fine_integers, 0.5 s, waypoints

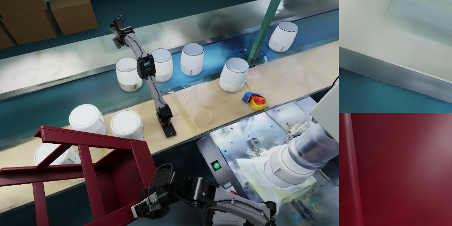R -282 -179 1055, -84 11 -54, -4 97 26, 48. L -104 894 976, -12 71 -70, 95 29 13, 50. Camera -232 -342 1816, 21 54 -82, 93 -38 -1
-28190,-17911,105497,1933,-21394,-2565,4769,-10420,89408,97626,-14199,-20306,-7420,4957

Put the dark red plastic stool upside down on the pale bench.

-21837,-14107,118863,1317,-18311,-6879,248,-10419,89409,97625,-14217,-20325,-7405,4988
